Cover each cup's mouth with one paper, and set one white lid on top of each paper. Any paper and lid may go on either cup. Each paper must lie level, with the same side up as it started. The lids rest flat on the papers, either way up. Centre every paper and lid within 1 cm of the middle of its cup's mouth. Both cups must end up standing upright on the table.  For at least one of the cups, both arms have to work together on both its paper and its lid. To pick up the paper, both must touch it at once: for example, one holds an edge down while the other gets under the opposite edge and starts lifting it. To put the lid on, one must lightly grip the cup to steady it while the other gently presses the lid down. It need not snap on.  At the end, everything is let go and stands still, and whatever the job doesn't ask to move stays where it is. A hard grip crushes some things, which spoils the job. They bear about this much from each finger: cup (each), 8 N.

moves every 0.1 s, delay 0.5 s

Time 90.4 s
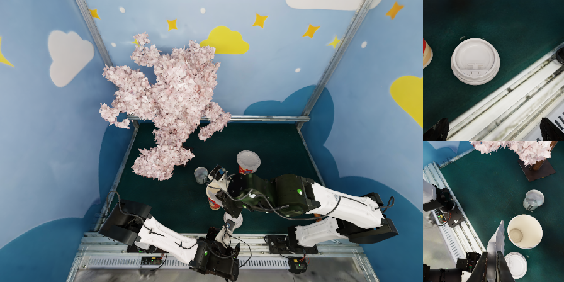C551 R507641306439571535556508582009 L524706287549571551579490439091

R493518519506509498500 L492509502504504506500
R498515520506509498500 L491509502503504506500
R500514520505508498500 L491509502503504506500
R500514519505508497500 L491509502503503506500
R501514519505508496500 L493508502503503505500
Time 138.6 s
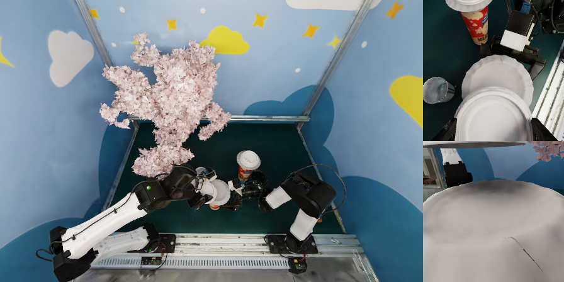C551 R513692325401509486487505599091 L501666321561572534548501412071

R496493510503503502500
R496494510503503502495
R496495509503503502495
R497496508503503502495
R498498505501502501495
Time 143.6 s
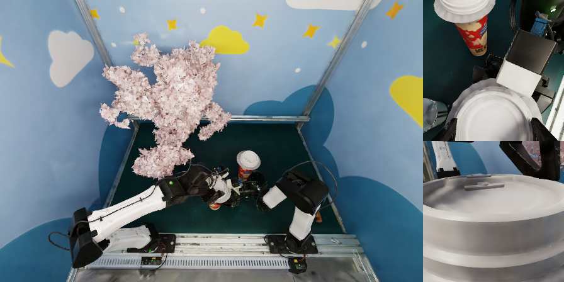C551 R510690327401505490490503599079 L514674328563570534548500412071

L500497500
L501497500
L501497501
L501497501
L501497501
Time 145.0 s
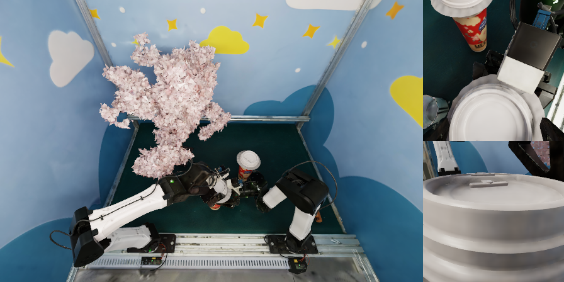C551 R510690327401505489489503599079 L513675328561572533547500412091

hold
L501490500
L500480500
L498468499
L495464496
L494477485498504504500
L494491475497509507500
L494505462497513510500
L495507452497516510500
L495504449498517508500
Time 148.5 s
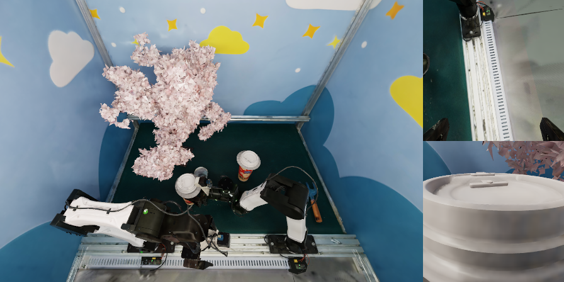C551 R478688332402508517517501598079 L508660271561579488481500402091

R489496506500503502500
R490497505
R490497504
R491499502
R493500501
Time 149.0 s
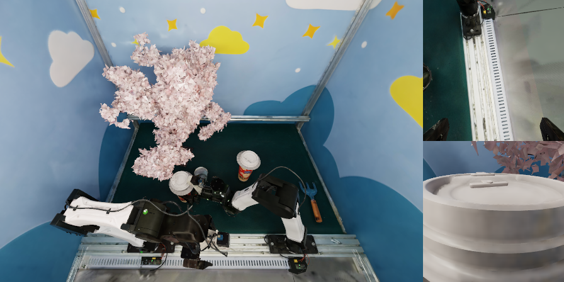C551 R470689336404509527527501596079 L507661271560579489481500402091

R495500501
R496502500
R496502500
R496502500
R496502500
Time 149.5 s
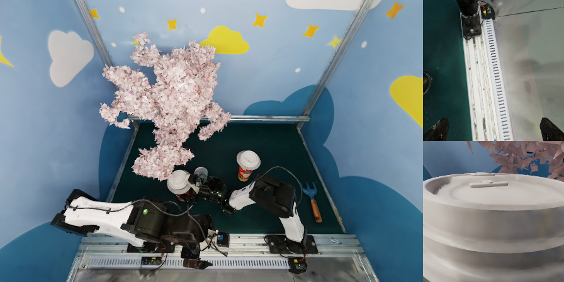C551 R468690337405509529529501596079 L507661271560579489481500402091

R496502500
R497502500
R497502500
R499502499
R499502499
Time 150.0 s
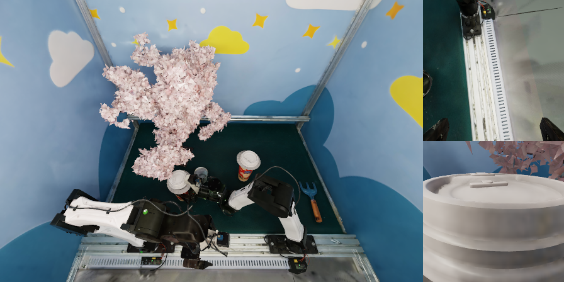C551 R467690337404507529529501596079 L507661271560579489481500402091

hold
hold
hold
hold
hold
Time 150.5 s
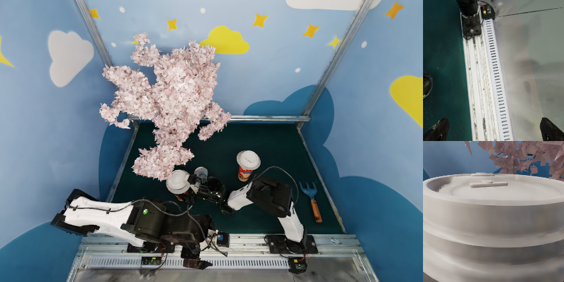C551 R466690338405506529529501596079 L507661271560579489481500402091

R500501499500499499513
R500501499500499499513
R500500500500499500508
R500495501
R500493501
R500493501
R500494501
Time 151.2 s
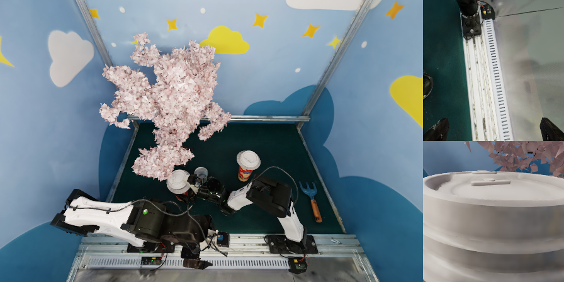C551 R466691338405508529529501596087 L507661271560579489481500402091

R500494501
R509493499500501500500
R518493496500501499500
R532493492499501496500
R538489489499500496500
R534486492500500497500
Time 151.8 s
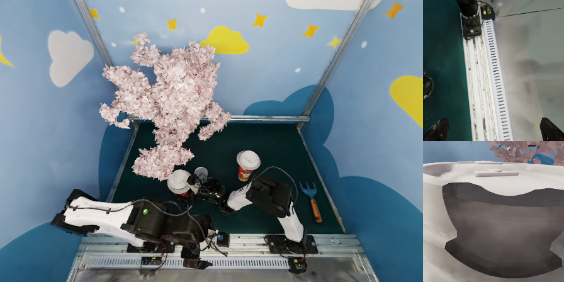C551 R466692337405509529529502596091 L507660271560579489481500402091

R530489495500500496500
R527497495500501495500
R525501494499500494500
R522501495500500495500
R519501498500501495500
R517500498500501496500
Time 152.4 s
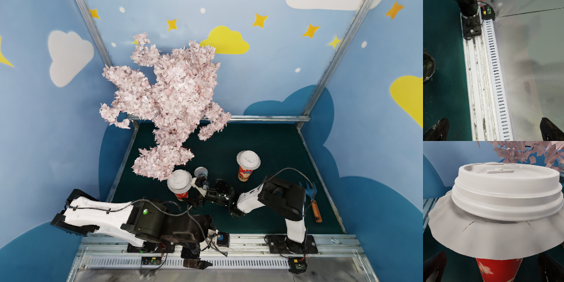C551 R476690333405513528528503596091 L507660271560579489481500402091

R515501498500501496500
R515500498501500497500
R515500499501500497500
R515500499501500497500
R512499499
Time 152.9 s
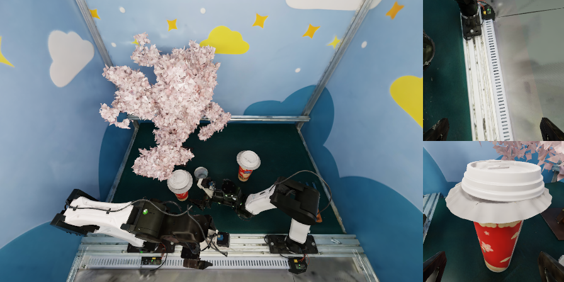C551 R484689331405517528529503596091 L507660271560579489481500402091

R509499499
R507501500
R506501500
R506501500
R505500501
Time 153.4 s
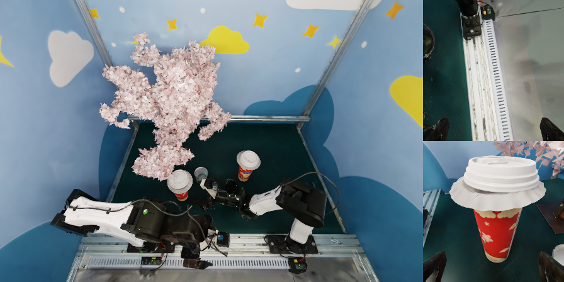C551 R487690330406519527529503596091 L507660271560579489481500402091

R503499501
hold
hold
hold
hold
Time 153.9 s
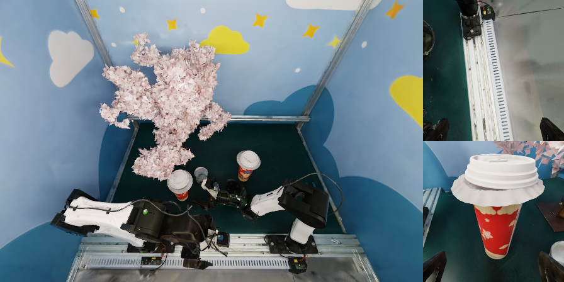C551 R488690330406520527528502596091 L507660271560579489481500402091

hold
hold
R498484502501497505495
R496469503502494510495
R491464508503493513495
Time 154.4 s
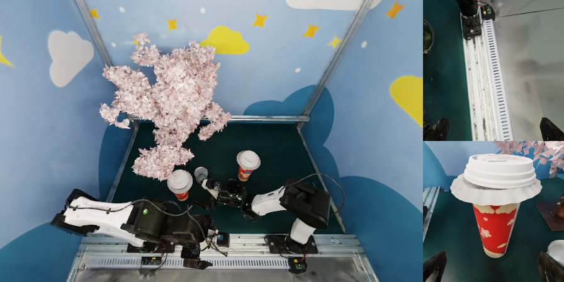C551 R489690330406521528529501596091 L507660271560579489481500402091

R484463511504492516495
R484470508503494513495
R488483504502495509495
R493494500500497504495
R494497501499498503495
R495499502499499502495
R495499503499500502495
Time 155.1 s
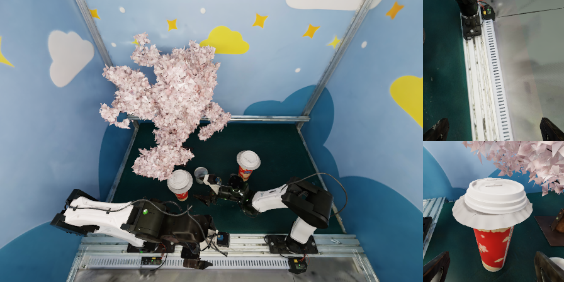C551 R488682333403511523524501597083 L507660271560579489481500402091

R496499503499500502495
R497498502500500502495
R499498501500500501495
R500499501500500500495
R500499500500501500495
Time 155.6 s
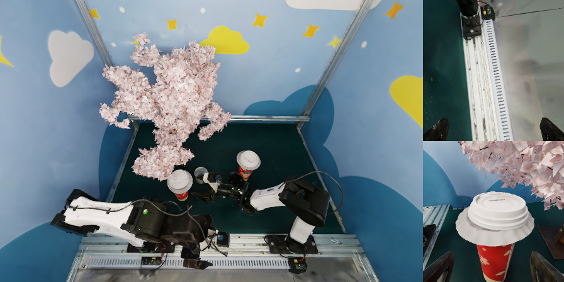C551 R486679333402507520520501598074 L507660271560579489481500402091

R500500500500500500495
R500500500500500500495
R500500500500500500495
R500500500500500500495
R500500500500500500495
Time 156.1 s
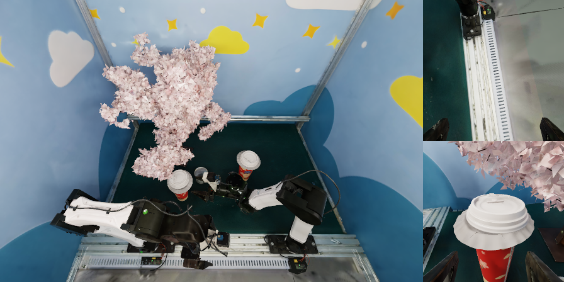C551 R485679333402505520520502598066 L507660271560579489481500402091

R500500500500500500495
R500500500500500500495
hold
hold
hold
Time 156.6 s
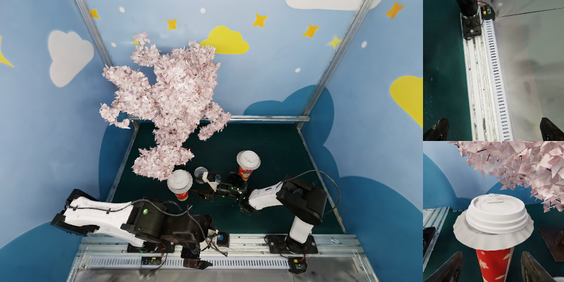C551 R485679333402505520520502598057 L507660271560579489481500402091

hold
R496500500
R493500501
R493501501
R494503500
R495505499
R494504499
R493504499
